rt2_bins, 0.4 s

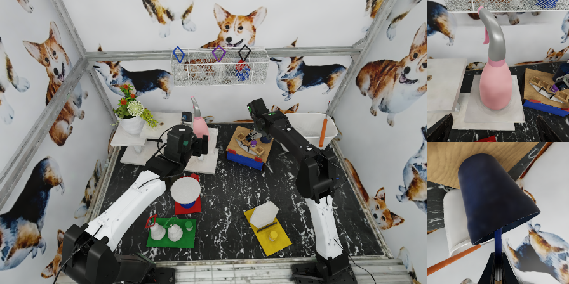R 555 -215 179, 59 -50 -63, 80 43 41, 7. L 401 136 303, 91 -16 -39, -18 -98 0, 91. Camera -129 67 884, 65 -1 -76, -3 -100 -1

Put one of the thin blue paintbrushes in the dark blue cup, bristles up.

0 129 126 128 129 128 127 178 128 128 128 128 128 128 2
